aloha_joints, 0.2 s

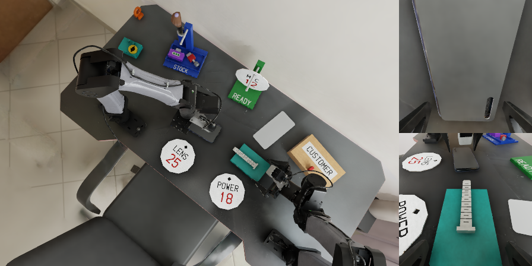R joints 31 90 14 32 -49 -37, 167 -147 40, 3 90 -44, 100 -2 2, 92. L joints -54 95 52 -48 1 28, 154 192 22, -1 1 -100, -99 -14 1, 91. Camera -6 7 952, 15 12 -98, 63 -78 0
[-0.941, 1.651, 0.916, -0.840, 0.020, 0.487, 0.99, 0.537, 1.566, 0.251, 0.564, -0.850, -0.652, 0.99]

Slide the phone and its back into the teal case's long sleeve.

[-0.941, 1.651, 0.916, -0.840, 0.017, 0.487, 1.00, 0.538, 1.585, 0.248, 0.580, -0.853, -0.645, 1.00]
